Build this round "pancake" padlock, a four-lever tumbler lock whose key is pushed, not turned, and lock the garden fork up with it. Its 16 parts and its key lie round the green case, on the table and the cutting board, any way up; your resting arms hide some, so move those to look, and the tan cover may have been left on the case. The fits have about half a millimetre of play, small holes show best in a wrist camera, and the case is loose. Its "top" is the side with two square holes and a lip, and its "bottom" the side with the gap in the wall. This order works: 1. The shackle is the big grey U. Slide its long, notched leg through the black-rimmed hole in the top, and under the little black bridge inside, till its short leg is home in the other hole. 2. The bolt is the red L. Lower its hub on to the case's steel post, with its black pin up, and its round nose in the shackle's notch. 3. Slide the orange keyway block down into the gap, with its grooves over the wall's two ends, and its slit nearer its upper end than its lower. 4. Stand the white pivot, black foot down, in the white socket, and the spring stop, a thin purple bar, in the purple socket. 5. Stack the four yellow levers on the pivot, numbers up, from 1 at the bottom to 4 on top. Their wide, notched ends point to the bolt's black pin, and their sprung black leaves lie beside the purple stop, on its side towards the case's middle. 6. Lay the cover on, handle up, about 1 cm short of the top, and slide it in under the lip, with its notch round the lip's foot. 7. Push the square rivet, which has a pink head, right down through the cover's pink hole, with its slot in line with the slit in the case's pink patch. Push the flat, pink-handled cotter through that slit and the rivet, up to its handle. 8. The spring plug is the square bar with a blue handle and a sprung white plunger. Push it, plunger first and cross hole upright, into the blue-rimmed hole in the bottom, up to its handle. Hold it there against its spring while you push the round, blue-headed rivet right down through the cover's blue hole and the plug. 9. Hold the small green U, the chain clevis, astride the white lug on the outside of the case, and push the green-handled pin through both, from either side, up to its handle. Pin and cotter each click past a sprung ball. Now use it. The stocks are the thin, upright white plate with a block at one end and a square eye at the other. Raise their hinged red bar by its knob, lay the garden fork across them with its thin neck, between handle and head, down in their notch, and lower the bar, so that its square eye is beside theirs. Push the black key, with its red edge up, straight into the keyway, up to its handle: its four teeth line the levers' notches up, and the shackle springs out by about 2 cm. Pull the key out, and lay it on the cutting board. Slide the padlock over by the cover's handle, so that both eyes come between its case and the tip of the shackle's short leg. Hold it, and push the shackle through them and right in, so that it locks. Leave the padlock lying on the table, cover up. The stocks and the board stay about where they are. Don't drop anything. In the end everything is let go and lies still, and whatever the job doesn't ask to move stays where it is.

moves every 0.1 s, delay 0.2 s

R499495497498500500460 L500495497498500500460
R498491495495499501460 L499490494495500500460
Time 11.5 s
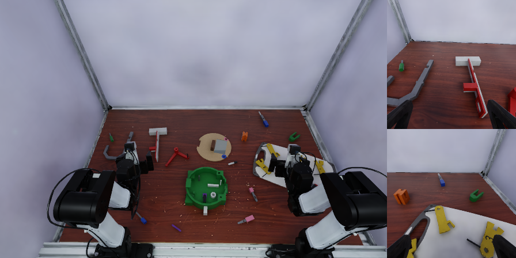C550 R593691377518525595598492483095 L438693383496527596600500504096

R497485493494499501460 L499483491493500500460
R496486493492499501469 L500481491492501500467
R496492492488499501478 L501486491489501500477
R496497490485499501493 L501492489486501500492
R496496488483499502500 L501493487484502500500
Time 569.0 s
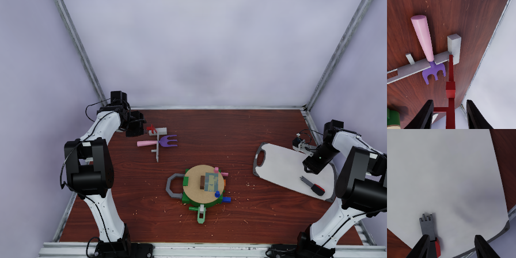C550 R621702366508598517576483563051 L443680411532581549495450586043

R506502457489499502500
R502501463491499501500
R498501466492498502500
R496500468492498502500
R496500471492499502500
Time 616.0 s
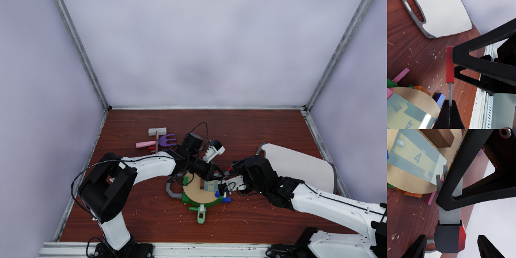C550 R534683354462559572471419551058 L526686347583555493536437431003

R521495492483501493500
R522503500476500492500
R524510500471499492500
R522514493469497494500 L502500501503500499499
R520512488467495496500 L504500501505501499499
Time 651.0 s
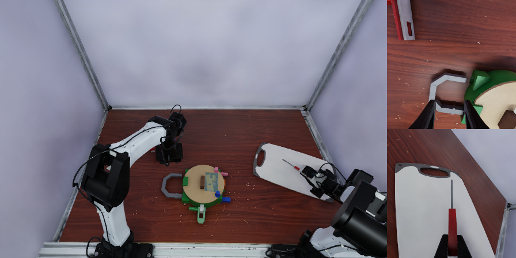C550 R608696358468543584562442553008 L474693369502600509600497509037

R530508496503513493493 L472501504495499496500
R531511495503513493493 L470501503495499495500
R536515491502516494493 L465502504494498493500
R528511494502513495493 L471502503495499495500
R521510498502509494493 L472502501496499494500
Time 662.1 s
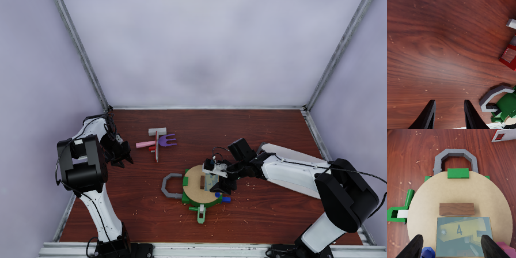C550 R512696348432573510511497599066 L428700372526597495592477533038

R487496508
R489494509501502503500
R491492510502502503500
R492491511502502503500
R492491510502502503500
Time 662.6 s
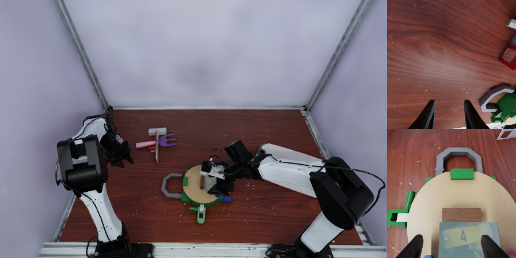C550 R510698348433574508510498599067 L428700372526597495592477533038

R492491510502502503500
R492491510502502503500
R494492509502501503500
R496495505
R498499502
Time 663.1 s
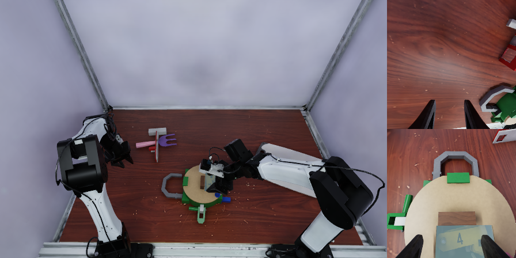C550 R509696350432572510512497599067 L428700372526597495592477533038

R500500501
hold
hold
hold
R497502500
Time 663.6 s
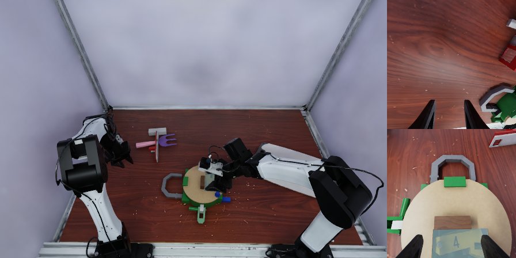C550 R508696350431572511512496599067 L428700372526597495592477533038

R493504501
R491507501
R490507500
R491506500
R492505501
R492505502
R492505502
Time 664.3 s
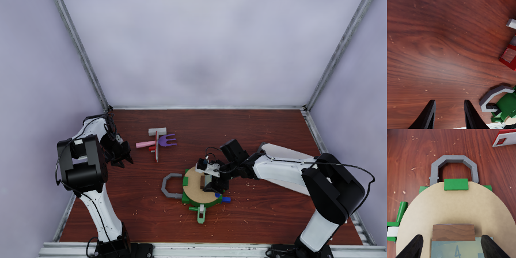C550 R505699350431572509511498599067 L428700372526597495592477533038

R494504502
R496502502
R498501502
hold
hold
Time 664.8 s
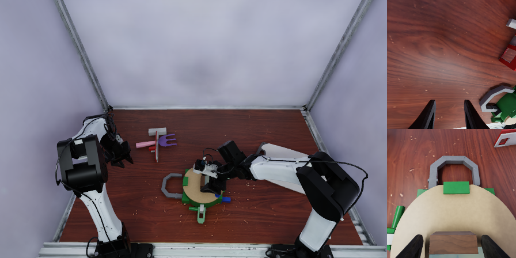C550 R503700351431571510511497599067 L428700372526597495592477533038

hold
hold
hold
R500501500501501500460
R500500500501501500460
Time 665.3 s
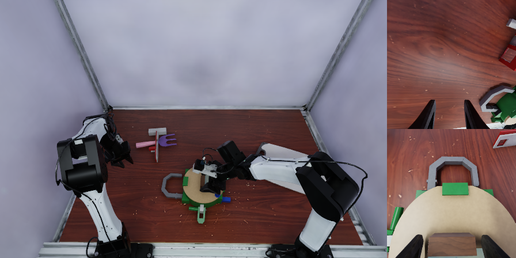C550 R503700351431571511512497599067 L428700372526597495592477533038

R501500499500501500460
R502501499500500500460
R502501499500500500460
R502501499500500500460
R502501499
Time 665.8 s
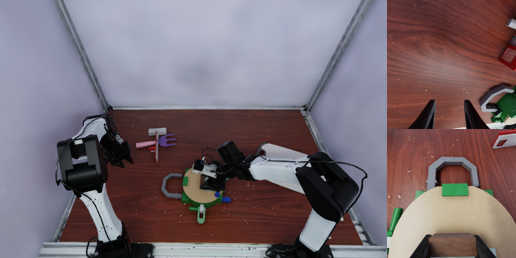C550 R503700351431571511512496599045 L428700372526597495592477533038

R502501499
hold
hold
hold
hold
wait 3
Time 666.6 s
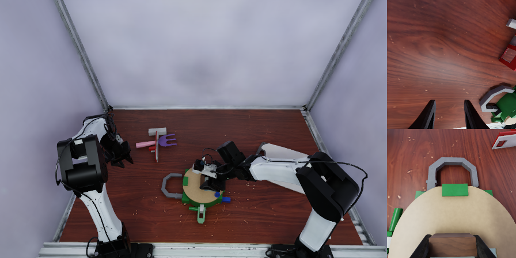C550 R503700351430571512512496599045 L428700372526597495592477533038

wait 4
R492500503500498500490 L500500500500500500470
R483500508500497500490 L500500500500500500470
R474499513500495500490 L500500500500500500485
R466499517501494500490
R462499516501493501490
R462499514501493501490
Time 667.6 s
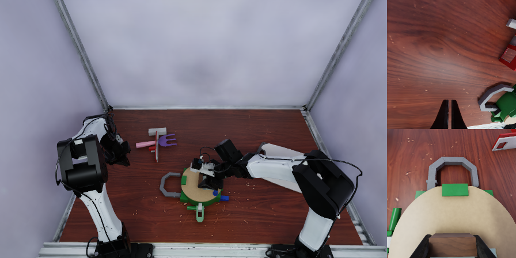C550 R498700354431572509510496599045 L428700372526597495592477533006

R462499514501492501490
R462499513501492501490
R471499509501493501490
R473499507501494501490
R474499506501494501490
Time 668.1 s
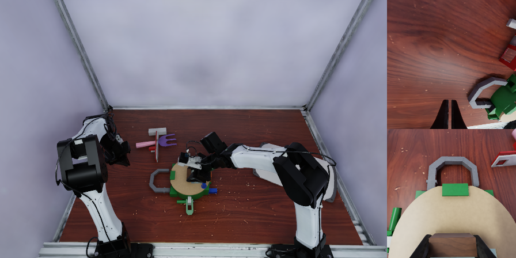C550 R487700360431572505504496600045 L428700372526597495592477533006

R472499507501494501490
R476499505501495502490
R479499504501495502490
R481499503501495502490
R479499504501495502490
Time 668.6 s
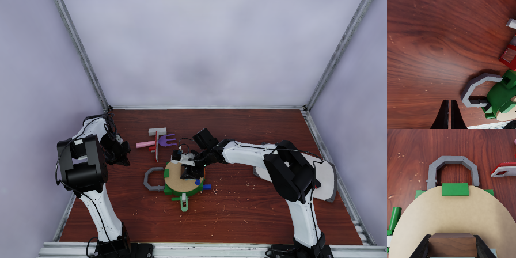C550 R482700363431572503500497600045 L428700372526597495592477533006

R479499504502495502490
R479499503501495502490
R479499503501495502490
R480499503501496502490
R483499501502496503490
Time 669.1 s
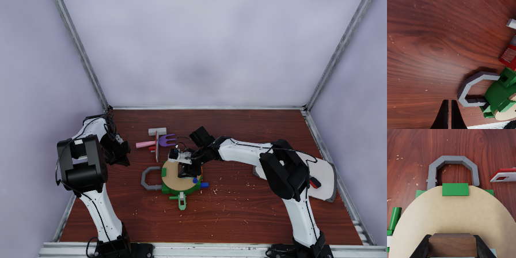C550 R479700364431573501497497600045 L428700372526597495592477533006

R486499500501497502490
R487499500501497502490
R487499500501497503490
R487499500502497503490
R488499499502497503490
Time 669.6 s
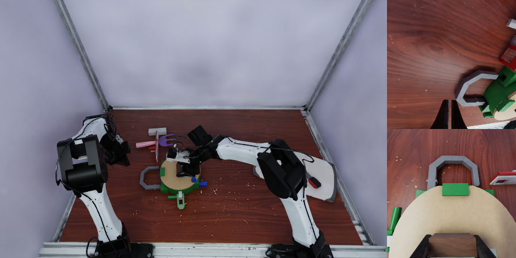C550 R478700365431573500497497600045 L428700372526597495592477533006

R491499499501498502490
R492499499
R494499499
R497499499
R498499499
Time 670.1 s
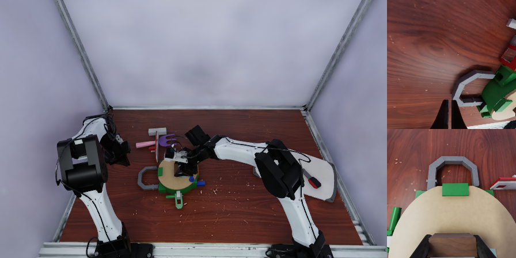C550 R475700365431572499495496600045 L428700372525597495592477533006

hold
hold
hold
hold
hold
hold
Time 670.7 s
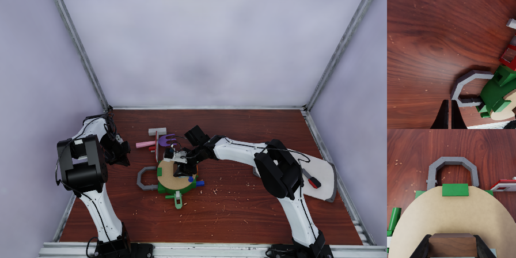C550 R475700365430572499495496600045 L428700372525597495592477533006

R499500503
R499500507500501500490
R498500510
R498500513
R500500512
R503500513500503498490
R505500514500503497490
R506500514500503497490
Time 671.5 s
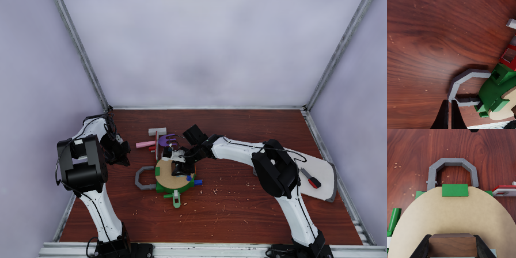C550 R472700366429570498493496600045 L428700372525597495592477533006

R506500516500503497490
R508500517500504497490
R509500517500504498490
R510500515500504498490
R510500514500504498490
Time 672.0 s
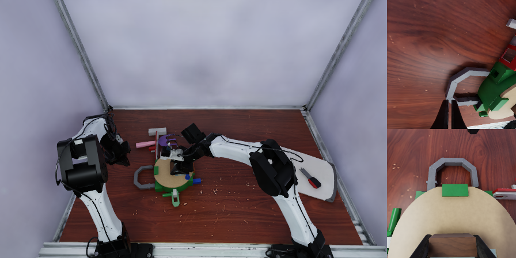C550 R471700367429570497492496600045 L428700372525597495592477533006

R510500513500504497490
R510500513500504497490
R510500514500504498490
R510500512500504498490
R509500511500504498490
R509500511500504498490
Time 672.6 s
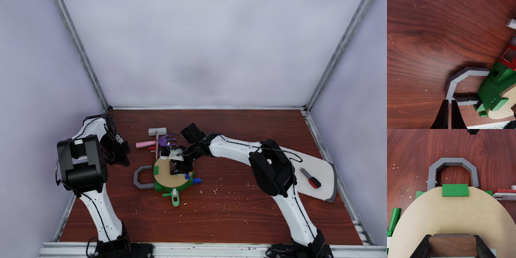C550 R471700367429570497492496600045 L428700372525597495592477533006

R508500510500504498490
R507500509500504498490
R505500506500503498490
R504500505500503498490
R504500505500503498490
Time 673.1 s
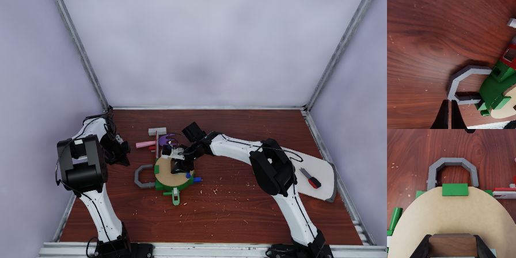C550 R472700369429571497492496600045 L428700372525597495592477533006

R503500504
R502500503
R502500503
R502501502
R501500502
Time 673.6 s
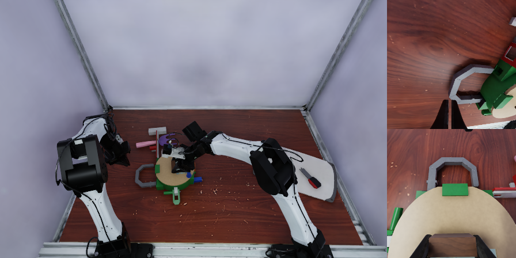C550 R472700369430571497493497600045 L428700372525597495592477533006

R501500502
R502501502
R501501502
R501501502
R501501502
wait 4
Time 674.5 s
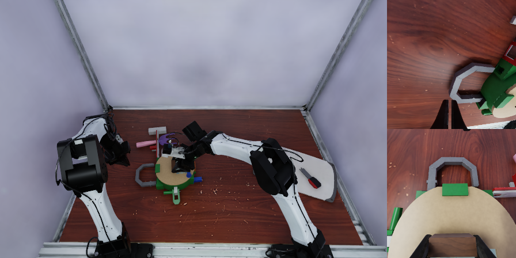C550 R473700370430571498494497600045 L428700372525597495592477533006

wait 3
R504500501500499500490
R506500501
R509501501500498500490
R511501502500497500490
R510500500500497500490
R508500498500496500490
R505500495500496500490
R504500493500495500490
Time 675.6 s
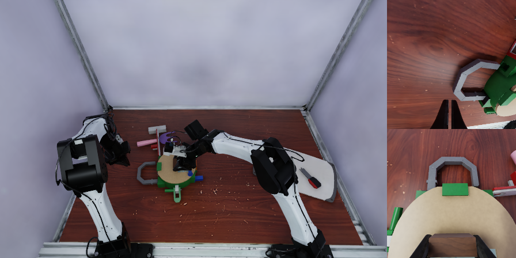C550 R475700372430571500496497600045 L428700372525597495592477533006

R503501493500495500490
R503500493500495500490
R503500493500496500490
R503500493499496500490
R502500492499497500490
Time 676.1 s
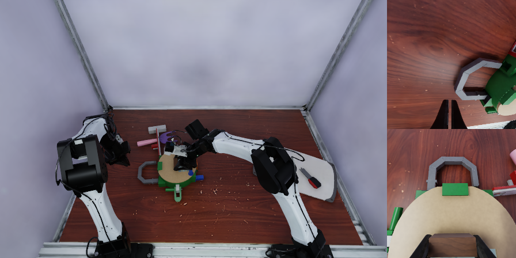C550 R475700372430572500495496600045 L428700372525597495592477533006

R501500493499497500490
R500500493
R499499493
R498499493
R498499493
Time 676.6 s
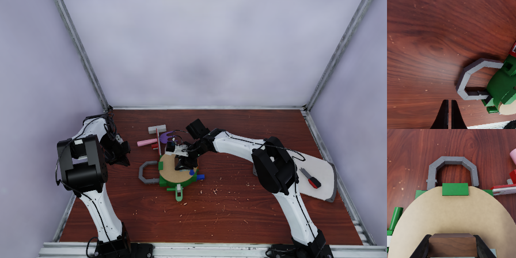C550 R476700373430572499494496600045 L428700372525597495592477533006

R498500494
R497499494
R497499494
R497500495
R498500495
R498499495
R498499495
R499499496
R500499497
R500499497
R500498498
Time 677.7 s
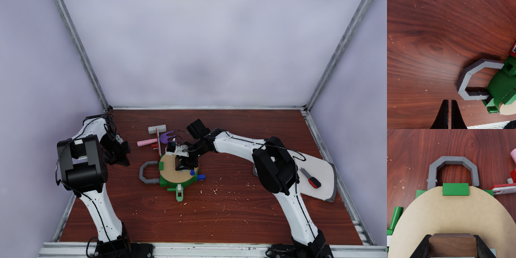C550 R476700372430572499494495600045 L428700372525597495592477533006

R500498498
R499498498
R500498498
R500497498
R499497498
R499497499
R498497499
R498497499
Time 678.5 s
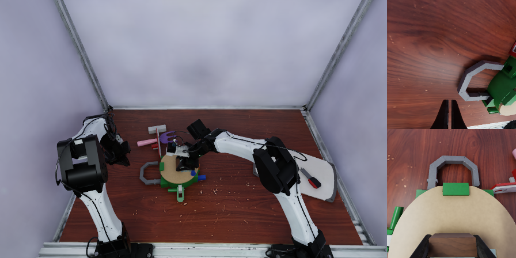C550 R477700372431572498493496600045 L428700372525597495592477533006

R498497499
R499497499
R499497500
R498497500
R498497500
R498497500
R498497500
R498497500
R498498500
R498498500
R499498501500499501490
R500498502500498501490
R501498503500497501490
R502498504500496501490
R503498505500495501490
R503498507500494502490
R501499507500494502490
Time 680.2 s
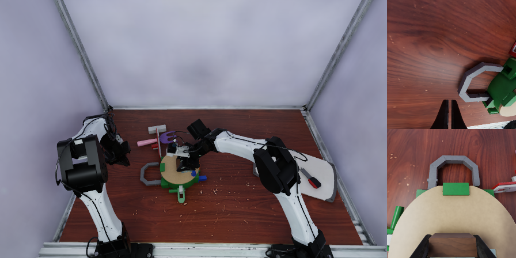C550 R478700370432573496491497600045 L428700372525597495592477533006

R500499510500495503490
R499499511500495504490
R499500511499495504490
R498499511499497505490
R497499510499498505490
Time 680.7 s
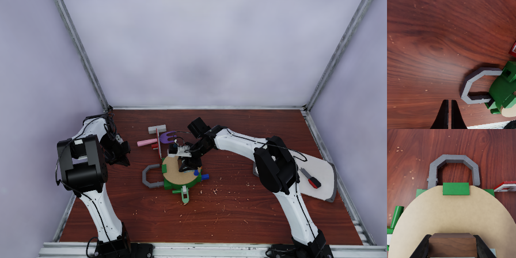C550 R480700370434575492484496599045 L428700372525597495592477533006

R496499509500499505490
R495499509499499504490
R495499510499500504490
R495499509500500504490
R495499507501500504490
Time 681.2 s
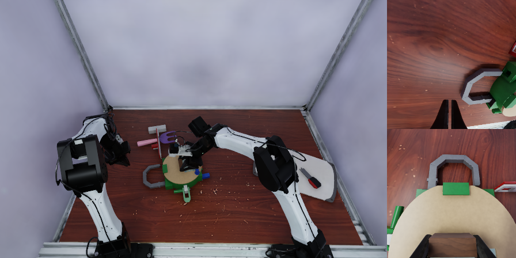C550 R480700371434574490482498598045 L428700372525597495592477533006

R495499506501501503490
R495499506501501503490
R496499505501501503490
R497499505
R497499503
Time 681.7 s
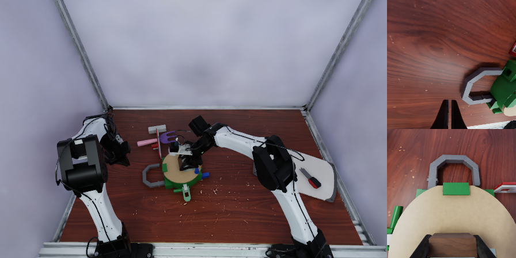C550 R480700372433573490482497598045 L428700372525597495592477533006

R498498502
R499498501
hold
hold
hold
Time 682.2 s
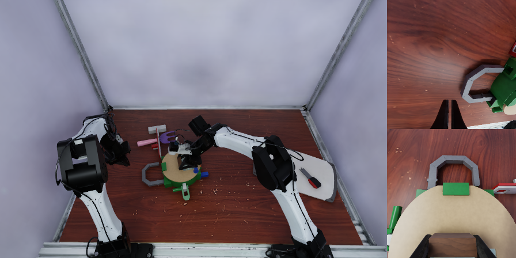C550 R479700373432573491483496599045 L428700372525597495592477533006

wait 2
R501499500
R501499501
R501499503
R501500504
R501500506
R501500507
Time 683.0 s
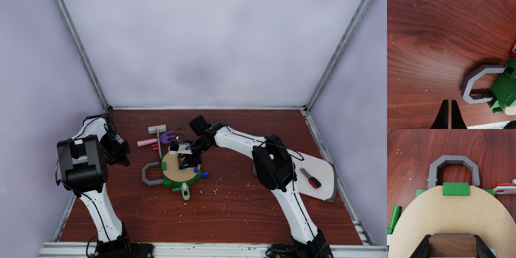C550 R479699373431572490483497599045 L428700372525597495592477533006

R501500507
R501500506
R501500506
R501500506
R501500505
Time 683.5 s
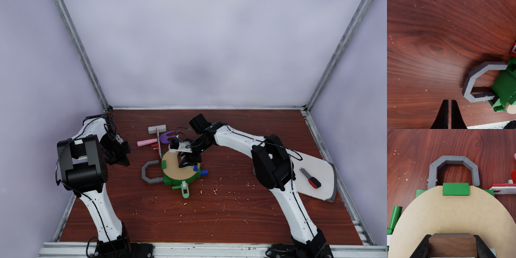C550 R479699376430571491484497599045 L428700372525597495592477533006

R501500505
R502500503
R502500502
R502500500
R502500500
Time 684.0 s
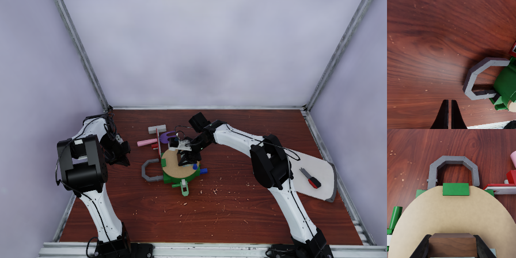C550 R479699377430571491484497599045 L428700372525597495592477533006

R502500500
R502500500
R502500500
R502500500
R502499500
hold
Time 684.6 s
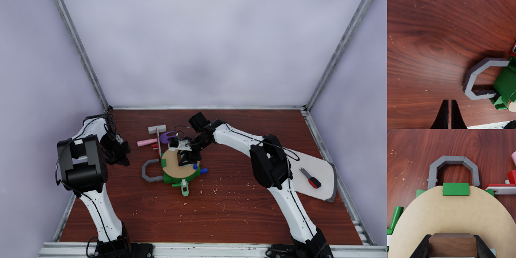C550 R479700377431571490483497598045 L428700372525597495592477533006

hold
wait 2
R501500503
R500500506
R500499508
R499500509
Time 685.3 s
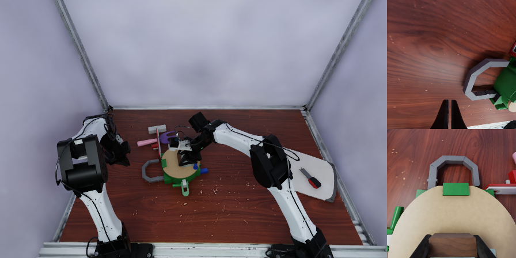C550 R479699377431572490482497598045 L428700372525597495592477533006

R499500508
R498500508
R498500507
R497500507
R497500507
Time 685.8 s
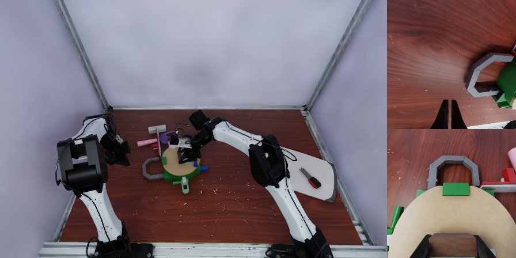C550 R479699381431572490484498599045 L428700372525597495592477533006

R497500507
R497500508
R497500507
R497500507
R498500507
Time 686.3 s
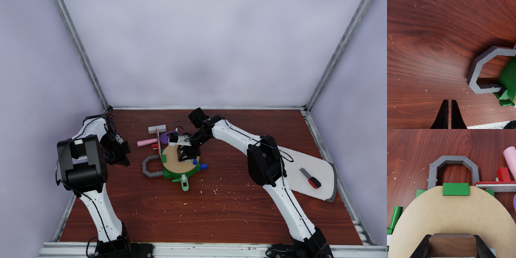C550 R478699384431572490484498599045 L428700372525597495592477533006

R498501505
R498502503
R498503501
R498503500
R498503500
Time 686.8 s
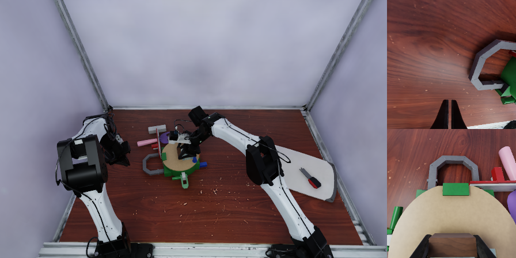C550 R478700386431572491484497599045 L428700372525597495592477533006

R498503500
R498503500
R498503500
R498503500
R498503500
R498502500
R498502500
R498502500
R498502499
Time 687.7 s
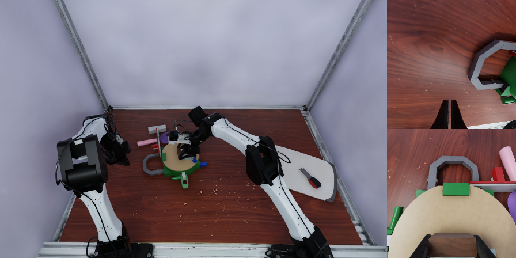C550 R478700386431572491483497599045 L428700372525597495592477533006

R499502499
R499502499
R499502499
R499502498
R499502499
R499502499
R499502499
R499501499
R499501499
R499502499 L505506501503503500500
R499503499 L511512502506506500500
R500504499 L517519503509510500500
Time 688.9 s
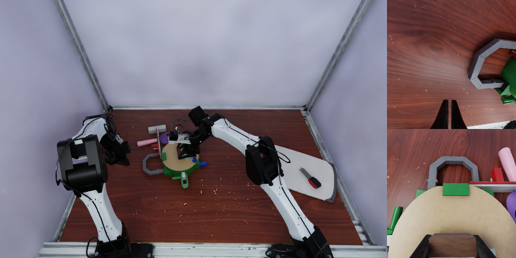C550 R478700386431572491483496598046 L428700372525597496592477533006

R500503499 L520518506512512501500
R500503498 L516509511513511501500
R500503498 L512506513512508500500
R501503498 L508505513511506500500
R501503499 L508507508509505500500
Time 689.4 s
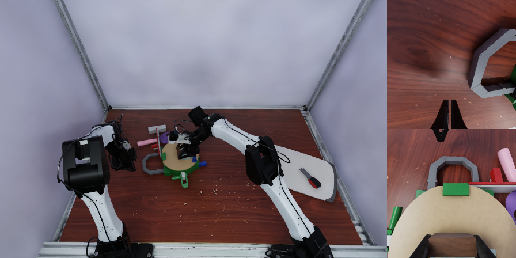C550 R478700386431572491483496598046 L433708371525597499595476523006

R501503498 L508505506507504499500
R501503498 L506503506506503499500
R501503498 L505502506505503499500
R501503498 L505504505504502499500
R501503498 L506506503503502499500
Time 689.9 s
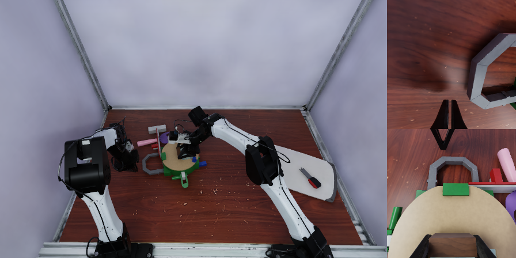C550 R478700386431571491483496599046 L434712372524597502595476519006

R502503499 L507508502502502499500
R502503499 L506507501
R503503499 L505505501
R502503499 L504504500
R502503499 L505504499
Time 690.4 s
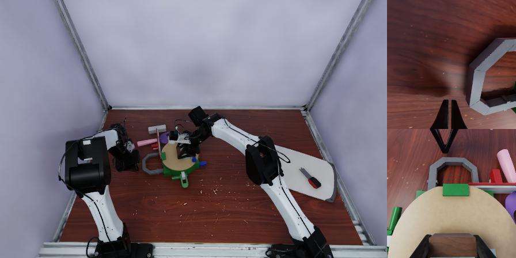C550 R477700387430571491483496598046 L435713373524597505595476518006

R502503499 L505504498
R502503499 L505504498
R503503499 L504504498
R502503499 L503503499
R502503499 L502502500
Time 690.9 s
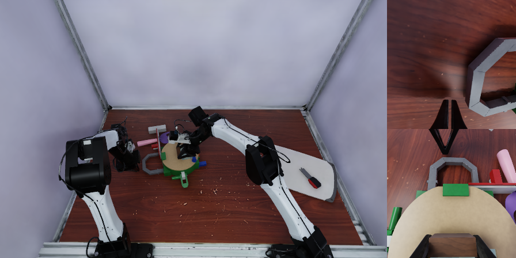C550 R477700387430571491483496598046 L435714373524597504595475517006

R502503499
R503503499
R502503499
R502503499
R502503499
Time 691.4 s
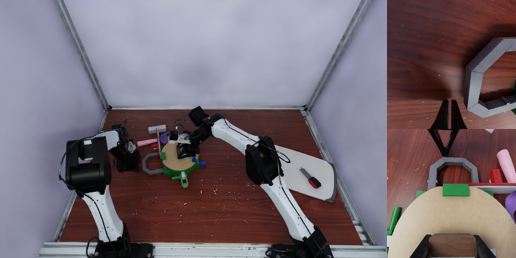C550 R477700387430571491483496598046 L436714373525597505595475517006

R502503499
R502503499
R502503499 L505500502
R502502499 L509501504500501499500
R502502499 L508501504
R502502500 L507499505
R502502499 L506497506
R502502500 L507497506
R502502500 L508497507
